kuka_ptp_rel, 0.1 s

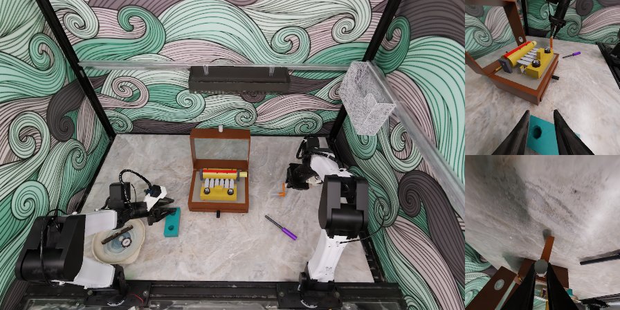R joints -4 106 77 -49 -17 84, 383 -285 86, 21 27 -94, -97 -3 -23, 15. L joints 3 82 24 9 60 45, 273 166 102, 36 -86 -36, -92 -39 0, 37. Camera -172 -52 900, 66 0 -75, 0 -100 1

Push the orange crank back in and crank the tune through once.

R: PTP_REL {A1 1.43, A2 -2.44, A3 -2.31, A4 3.07, A5 2.24, A6 -0.46}
R: GRIP(0.0)
L: GRIP(38.1)
